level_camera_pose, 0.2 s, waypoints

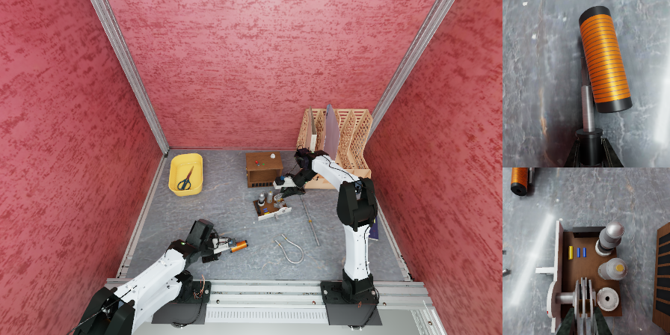R 153 792 489, -58 79 -19, -31 0 95, 15. L -121 870 282, 40 86 32, 19 27 -94, 19. Camera 891, 1 77 63, 100 -1 0
R538698372442579481469500595015 L470718321540586532519527406019

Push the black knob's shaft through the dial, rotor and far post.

R538698372442579481469500595011 L468714322538588529527520406007
